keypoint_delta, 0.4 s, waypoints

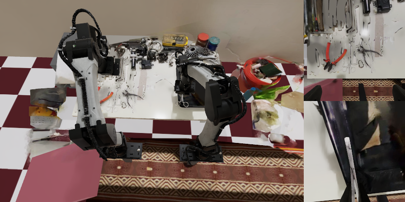R 156 782 453, 0 100 -2, 98 0 -18, 10. L -201 551 446, 2 90 44, 100 0 -5, 94. Camera 846, -1 88 47, 100 2 0

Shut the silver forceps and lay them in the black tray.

R618499534508500499489501506 L500500500
